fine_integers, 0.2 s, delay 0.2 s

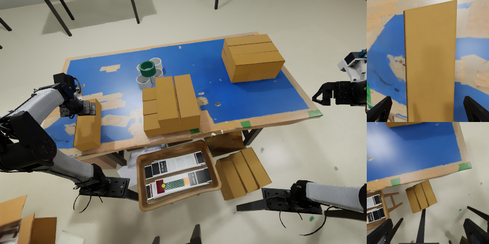R 279 -441 314, 49 -1 -87, 0 -100 1, 94. L 313 569 123, 23 37 -90, 31 -90 -29, 94. Camera -82 1 720, 52 8 -85, 7 -100 -5
27944,-44111,31447,30236,55,7974,9429,31321,56934,12307,-27410,-3906,-4069,9434

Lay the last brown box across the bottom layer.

27943,-44107,31231,30258,75,7947,9460,31309,56930,12302,-27409,-3905,-4074,9460
